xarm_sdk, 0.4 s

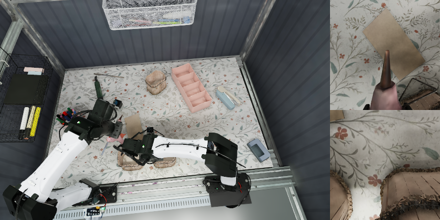R 145 28 70, 19 0 -98, -2 -100 -1, 5. L 257 170 177, 40 -16 -90, -43 -90 -3, 30. Camera -83 -29 936, 47 -2 -88, -9 -100 -2
right.set_servo_cartesian([145.2, 28.3, 70.3, -179.6, -11.0, -1.4])
right.set_gripper_position(43)
left.set_servo_cartesian([256.7, 169.8, 177.4, -177.8, -25.3, -26.7])
left.set_gripper_position(276)

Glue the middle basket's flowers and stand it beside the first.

right.set_servo_cartesian([147.1, 26.9, 68.5, -180.2, -11.6, -1.3])
right.set_gripper_position(0)
left.set_servo_cartesian([257.0, 167.8, 178.3, -177.9, -25.5, -26.9])
left.set_gripper_position(0)
